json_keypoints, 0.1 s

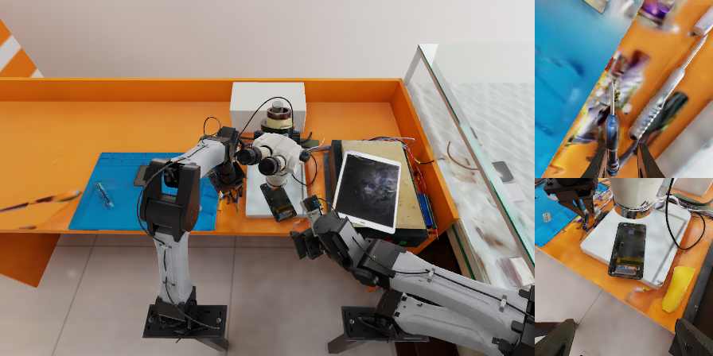R 212 -59 133, 67 39 -63, 50 -86 1, 89. L 399 169 27, 11 -5 -99, 52 -85 9, 27. Camera -121 39 841, 57 1 -82, 1 -100 -1
{"right": {"points": [130.8, -105.8, 208.3, 184.1, -12.2, 132.4, 239.0, -106.1, 133.1]}, "left": {"points": [386.3, 174.8, 146.1, 411.2, 149.4, 29.1, 386.9, 189.2, 24.7]}}

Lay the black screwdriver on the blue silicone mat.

{"right": {"points": [131.0, -105.9, 208.2, 184.2, -12.2, 132.3, 239.2, -106.3, 133.0]}, "left": {"points": [380.5, 177.1, 130.3, 399.1, 153.2, 11.8, 374.8, 192.9, 9.2]}}
